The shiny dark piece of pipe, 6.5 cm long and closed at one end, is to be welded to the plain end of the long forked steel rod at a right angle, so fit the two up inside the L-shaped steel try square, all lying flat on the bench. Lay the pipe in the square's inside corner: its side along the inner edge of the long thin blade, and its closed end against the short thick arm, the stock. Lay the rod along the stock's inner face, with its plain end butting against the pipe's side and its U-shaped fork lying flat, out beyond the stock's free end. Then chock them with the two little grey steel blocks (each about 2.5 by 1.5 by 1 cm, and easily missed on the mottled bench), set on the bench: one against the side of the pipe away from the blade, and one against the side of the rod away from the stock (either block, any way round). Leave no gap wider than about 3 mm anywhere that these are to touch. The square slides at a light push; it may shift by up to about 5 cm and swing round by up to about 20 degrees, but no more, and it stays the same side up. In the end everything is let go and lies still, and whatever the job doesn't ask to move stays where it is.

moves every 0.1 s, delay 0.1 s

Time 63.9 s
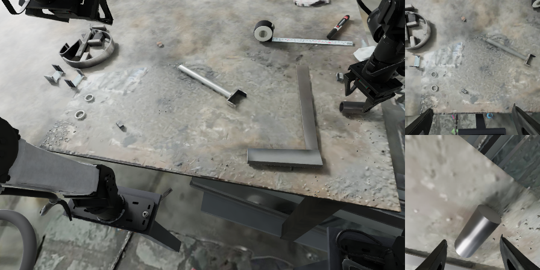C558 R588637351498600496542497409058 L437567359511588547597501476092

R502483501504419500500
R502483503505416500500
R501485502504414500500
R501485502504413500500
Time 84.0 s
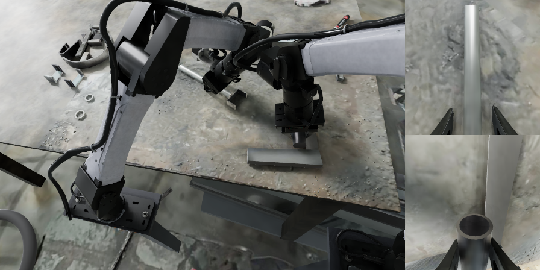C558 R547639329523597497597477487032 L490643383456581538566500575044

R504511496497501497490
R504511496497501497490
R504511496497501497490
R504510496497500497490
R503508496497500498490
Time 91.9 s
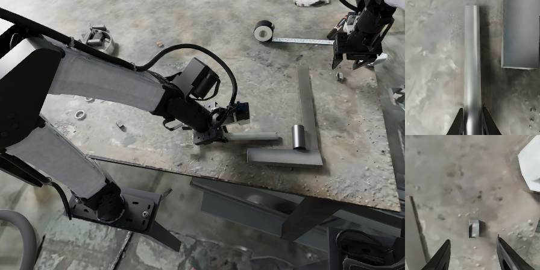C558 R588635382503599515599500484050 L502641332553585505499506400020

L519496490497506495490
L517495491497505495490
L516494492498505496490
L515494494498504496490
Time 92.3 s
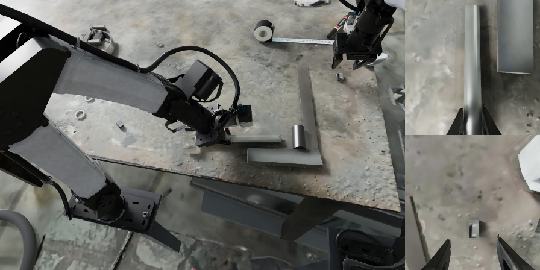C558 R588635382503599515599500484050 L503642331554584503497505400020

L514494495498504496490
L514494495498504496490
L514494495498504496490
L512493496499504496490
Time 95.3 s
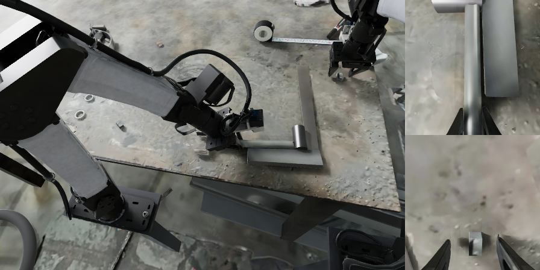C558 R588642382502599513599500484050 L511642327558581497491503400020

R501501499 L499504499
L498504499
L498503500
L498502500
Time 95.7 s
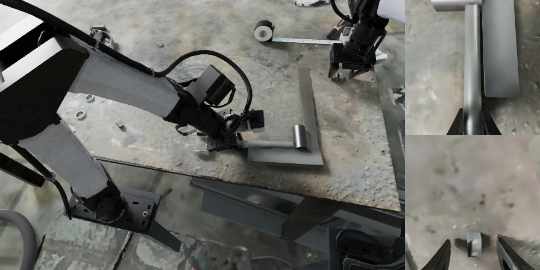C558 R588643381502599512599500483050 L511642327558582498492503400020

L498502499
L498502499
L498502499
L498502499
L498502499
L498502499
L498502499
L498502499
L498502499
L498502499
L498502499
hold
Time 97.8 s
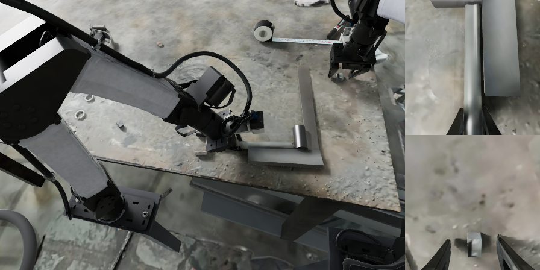C558 R588643381502599512599500483040 L511643327557582498492503400021

R500500500500500500472 L501500499499500500516
R500500500500500500485
R500500500500500500486
R500500500500500500486
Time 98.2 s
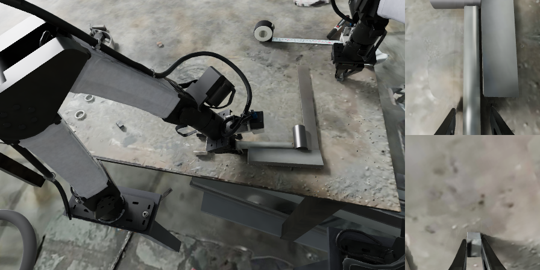C558 R588643381502599512599500483015 L511643326557582497492502400038

L500497501
L500493500500500499500
R500493500 L500488500500500497508
R500486500 L501483501500500496508
R492474496501500500490 L501478501501500496500
R485463495504499500490 L501476502501500497500
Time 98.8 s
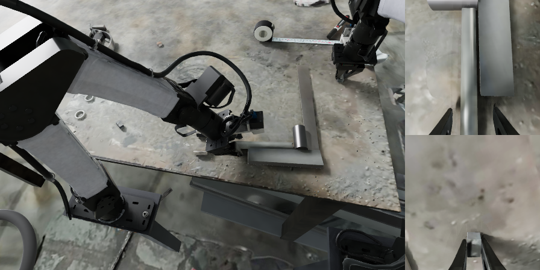C558 R588643380502600510599500483015 L510642325558582496491501400046

R482459494505499500490 L503477503502500497500
R473458488506498500490 L502474506503496497500
R463465481506498500490 L499472508503491497500
R458473476504498500490 L496470510503488498500
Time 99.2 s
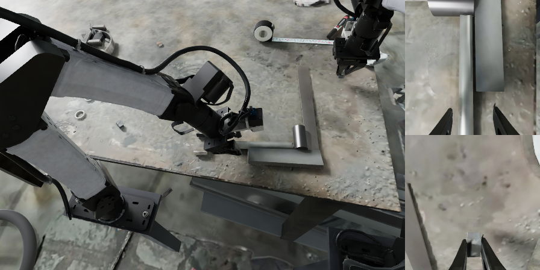C558 R585635377501599512599501483015 L510638325558581495492500400046

R467479482503499500490 L496477509503489499500
R469482483504499500490 L491482510502487500500
R468485481505500500490 L487484510502485501500
R462485475505499500490 L482485510502483501500
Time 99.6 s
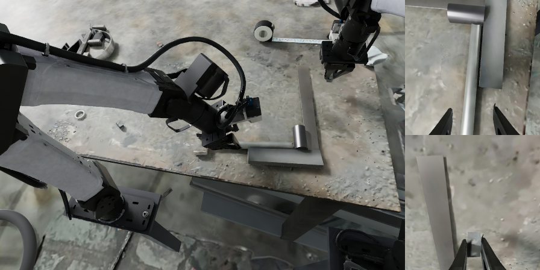C558 R574633370500599513599501485015 L508632326559581501503500400046

R469484481505499500490 L483490509502486501500
R470484481504500499490 L479497508501485503500
R469487479504500499490 L475501507500483504500
R464489475504500499490 L471500508500481504500
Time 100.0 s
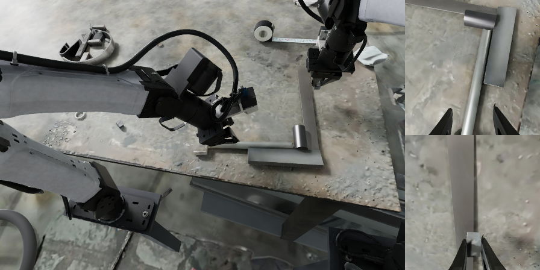C558 R564631364499599514599502487015 L506628327559580509515500401046

R471488481505500499490 L476500508501484503500
R472488481505501499490 L475501510501484503500
R472489479505501499490 L472503510501483504500
R466490475505500499490 L469502511500481504500
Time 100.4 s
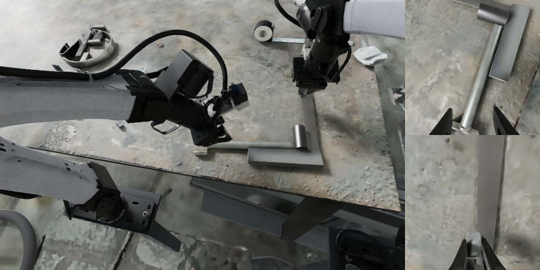C558 R553631357499599516599503488015 L501626328557581516528500404046

R473489481505500499490 L475501510501484503500
R474491481505501499490 L475502510501483503500
R473493479505501499490 L472503509500482504500
R466495474505500499490 L469504509500480504500
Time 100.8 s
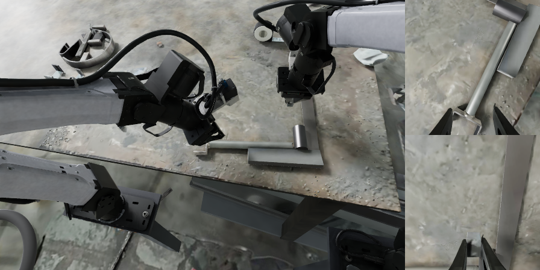C558 R543631351499598518599503490015 L496626330553581523540499408046

R474494480505500500490 L474503509501484503500
R476499482505501500490 L473504509501483503500
R476504481505502500490 L470504509500481503500
R473508477504501499490 L467504510500479504500
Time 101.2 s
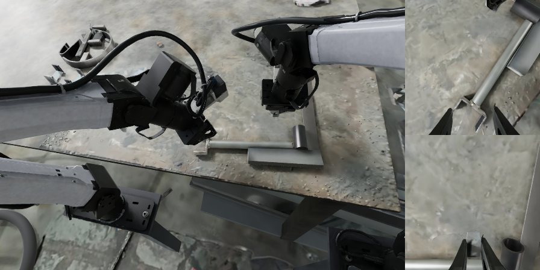C558 R534633344498598520600504491015 L490625331549582529553499415046

R476511475502500499490 L463503511500476504500
R482513477500501498490 L460504512500473504500
R491513480498501497490 L457504513500471503500
R496513483497501497490 L456504513500470503500
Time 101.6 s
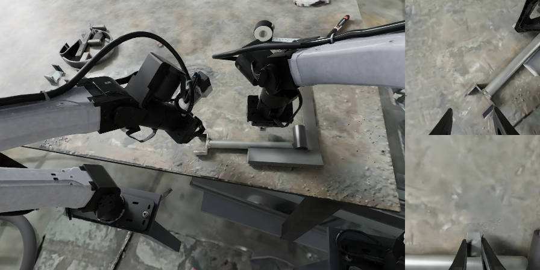C558 R525638337497598519600504492015 L482625333541583537569498428046

R500511488497501497490 L455504512500470503500
R501509490498501497490 L455504512500470503500
R501507492499500497490 L455504512500469503500
R501505492499499497490 L455505511499470504500
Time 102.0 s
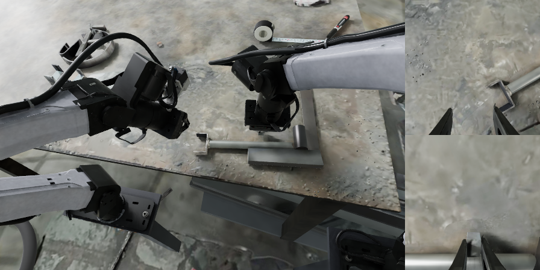C558 R525639336498598518599504490015 L471625337529584545586497449046

R501505492499499497490 L454505509499470504500
R501505492499499497490 L454503509500470503500
R502505494 L455502509500470503500
R502503497 L455503508500470503500
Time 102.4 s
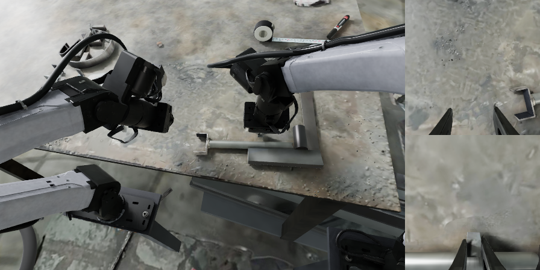C558 R524640334499599517600503491015 L460626340515586549597497476046

R502502499 L456503508500471503500
L456502508500471503500
L456502507499471503500
L456502507499471503500
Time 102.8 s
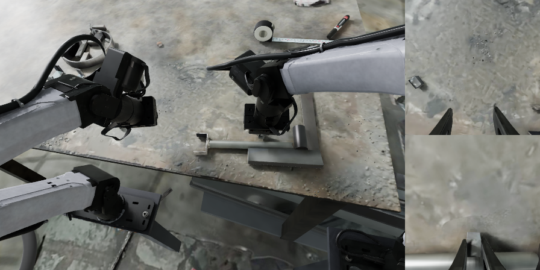C558 R525641334500599517600501491015 L449626342502587549600496504046

L458501508500471503500
L458500508500472503500
L459500509501472502500
L462498510502473502500
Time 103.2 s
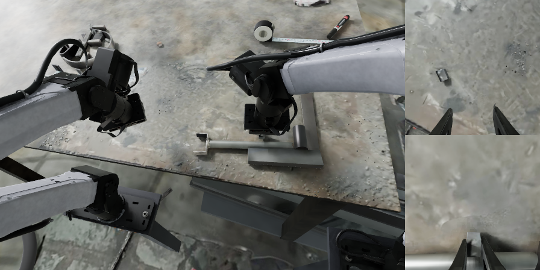C558 R525641334501599517600501491015 L437630343488589543595497532046

L471496510503480503500
L475497510503482503500
L477498509503484503500
L478499509503485503500
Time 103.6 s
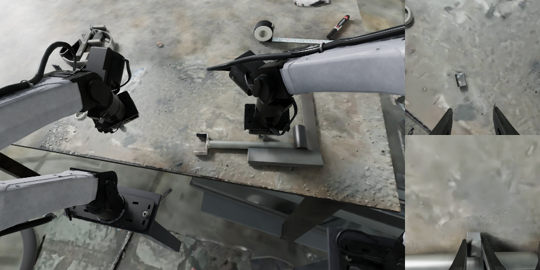C558 R525641334501599517600501491015 L430632344481590539587497550046

L479498508503486503500
L483497506503489504500
L486498506503492504500
L488499506503495504500
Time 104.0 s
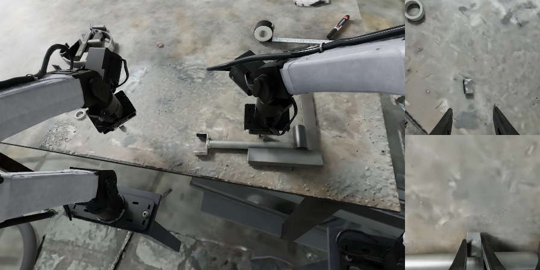C558 R525641334501599517600501491015 L427634346478590536581496558046

L488502504502496504500
L488505501501496505500
L488506498500497505500
L488506495499497505500
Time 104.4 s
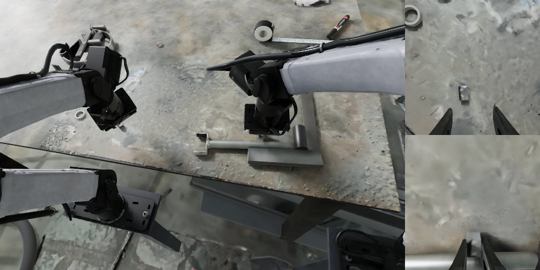C558 R525641334501599517600501491015 L427634349478589539580494559046

L488505493499497505500
L488504494499497505500
L488504494499497505500
L488503494499497505500
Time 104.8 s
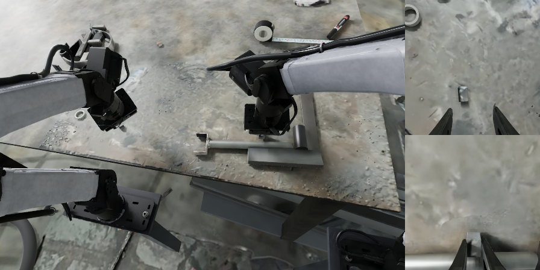C558 R525641334501599517600501491015 L427634348477589539580494560046

L490502495499498504500
L494500497499499503500
L497500499
hold
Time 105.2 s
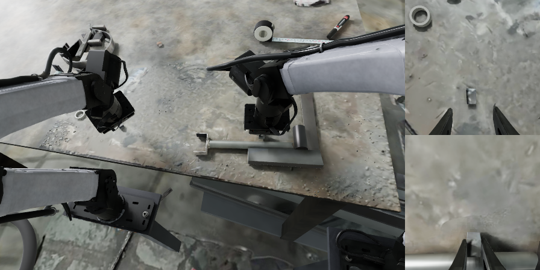C558 R525641334501599517600501491015 L424635347473589538579497562046

hold
hold
hold
R500503499499500501490 L500504500499498499500
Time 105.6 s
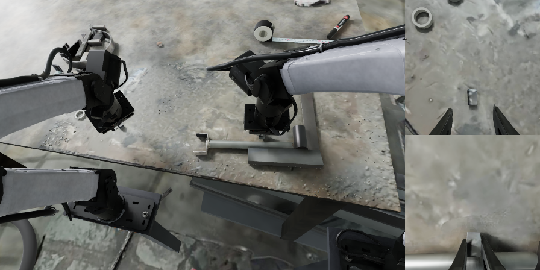C558 R525641334501599517600501491015 L424635347472588538579498562046

R499505498498500501490 L500508500499496498500
R500506497497500501490 L500513501498495498500
R500506496497501501490 L499515501498495498500
R500504497 L499513501498495498500
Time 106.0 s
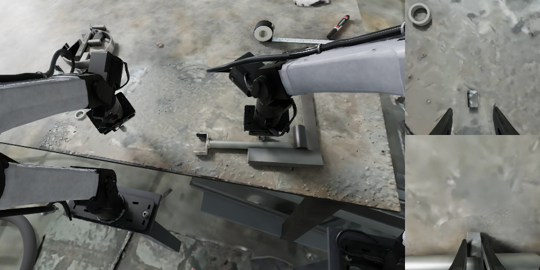C558 R525642333501599515600501491015 L424638348472589536578499563046

R501503497 L500511500498496498500
R501503496498501500490 L500510501498497498500
R501502496 L500509501499497498500
R501502497 L501508501499498498500
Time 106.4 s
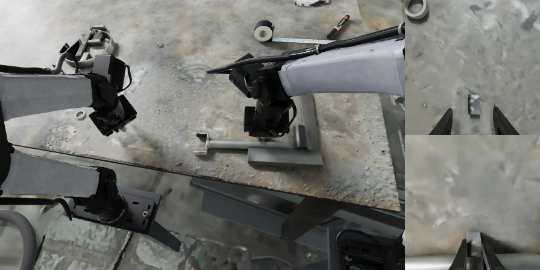C558 R525643333501599514600500491015 L423641348471590533577501564046

R501501497498500500490 L501507501499498498500
R501502496 L502506501499498498500
R500501497 L502504500
R500501498 L502502501
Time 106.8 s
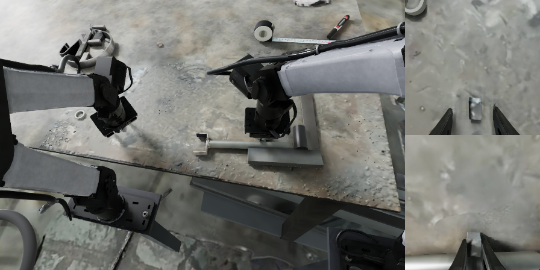C558 R525643332502599513600500490015 L423643348471591531576502565046

R500501497 L502501501501498498500
R500501497 L502501501
R500501497498500500490 L502501501
R500500498 L502501501
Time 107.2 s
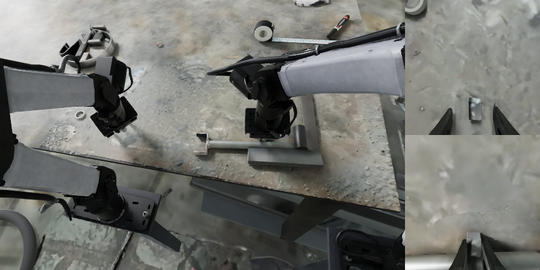C558 R526643332502599513600499490015 L423643348471591531576502565046

R499500499 L502501501
L502501500
hold
hold
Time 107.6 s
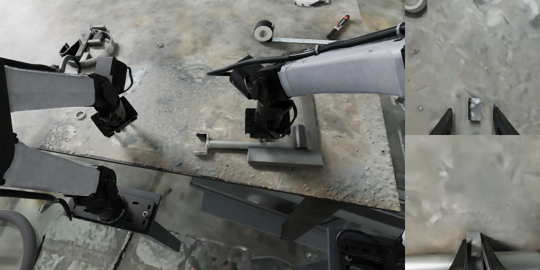C558 R526643331502599512600499490015 L423643348472591531575501566046

hold
hold
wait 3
R499500500
R500500499
